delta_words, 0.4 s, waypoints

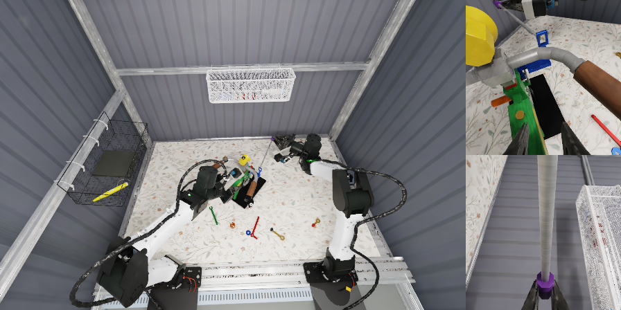R 195 678 664, -80 0 59, -2 -100 -2, 13. L 8 700 418, 69 50 52, 53 14 -84, 34. Camera 898, -1 77 64, 100 1 0

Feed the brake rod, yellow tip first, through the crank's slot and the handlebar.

R left 2 up 1 near 3 tipaway 0 close 13 L right 0 open 1
